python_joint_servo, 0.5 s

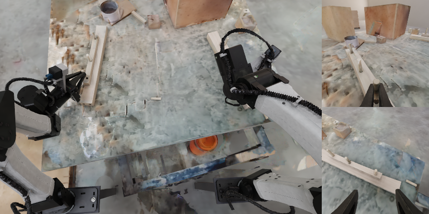R joints 20 83 61 -43 50 58, 342 -313 177, 52 -62 -59, -77 -64 0, 56. L joints 11 116 31 79 47 5, 421 258 90, 80 -59 -8, -59 -81 0, 8. Camera 42 14 708, 36 -5 -93, -6 -100 4
right.servo_j([0.348, 1.455, 1.073, -0.750, 0.864, 1.015])
right.gripper.move(0.056)
left.servo_j([0.199, 2.032, 0.545, 1.371, 0.828, 0.093])
left.gripper.move(0.008)

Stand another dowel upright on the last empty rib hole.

left.servo_j([0.200, 2.113, 0.549, 1.446, 0.830, 0.098])
left.gripper.move(0.003)
